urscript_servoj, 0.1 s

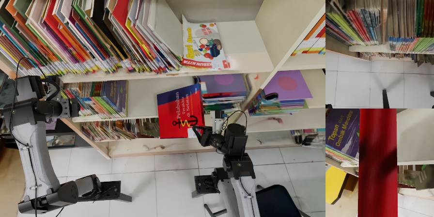R joints 0 26 30 -34 -38 26, 202 -178 206, 69 61 -39, 26 -71 -65, 19. L joints 14 76 99 -83 6 11, 275 327 315, 51 1 -86, 2 -100 0, 92. Camera -90 -32 962, 46 -1 -89, -6 -100 -2
servoj([-0.0037, 0.4466, 0.5198, -0.5899, -0.6607, 0.4453]) # right
rq_move(204) # right
servoj([0.2385, 1.3225, 1.7280, -1.4505, 0.1120, 0.1851]) # left
rq_move(0) # left

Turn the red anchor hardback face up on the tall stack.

servoj([-0.1683, 0.4383, 0.3889, -0.4052, -0.8236, 0.6394]) # right
rq_move(255) # right
